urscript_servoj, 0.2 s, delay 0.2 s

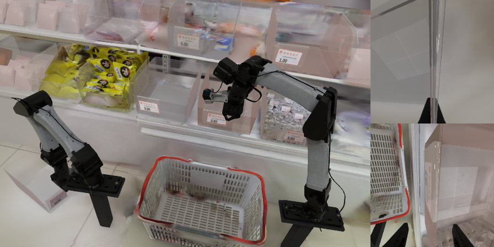R joints 59 109 116 -81 15 -30, 248 -73 523, 35 10 -93, 94 -8 34, 60. L joints 64 145 39 19 -4 89, 95 625 72, -4 9 -99, -43 -90 -7, 3. Camera -555 11 1118, 76 8 -64, 14 -99 4
servoj([1.0306, 1.9057, 2.0204, -1.4119, 0.2569, -0.5234]) # right
rq_move(93) # right
servoj([1.1177, 2.5238, 0.6848, 0.3347, -0.0759, 1.5523]) # left
rq_move(247) # left

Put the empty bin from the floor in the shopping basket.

servoj([1.1592, 2.4812, 0.6572, 0.3274, -0.0666, 1.5874]) # left
rq_move(255) # left
